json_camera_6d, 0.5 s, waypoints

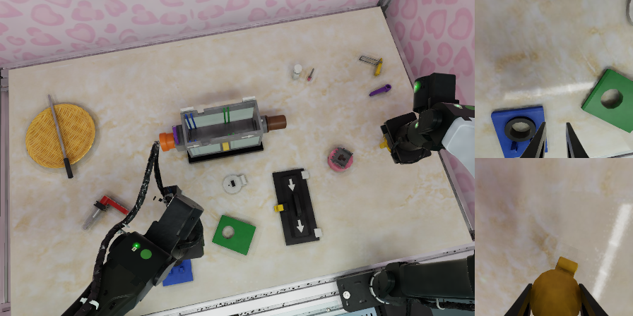R 376 -34 743, 8 11 99, 31 94 -13, 45. L -109 181 684, 14 13 98, 98 -17 -12, 20. Camera 767, 0 -28 -96
{"right": {"position": [0.376, -0.034, 0.743], "rotation": [0.948, -0.316, -0.036, 0.309, 0.942, -0.130], "gripper": 0.045}, "left": {"position": [-0.109, 0.181, 0.684], "rotation": [-0.154, -0.976, 0.155, 0.978, -0.173, -0.116], "gripper": 0.020}}

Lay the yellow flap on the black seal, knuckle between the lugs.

{"right": {"position": [0.291, -0.026, 0.707], "rotation": [0.914, -0.305, 0.267, 0.346, 0.930, -0.122], "gripper": 0.033}, "left": {"position": [-0.071, 0.138, 0.675], "rotation": [0.062, -0.998, -0.030, 0.949, 0.068, -0.308], "gripper": 0.018}}
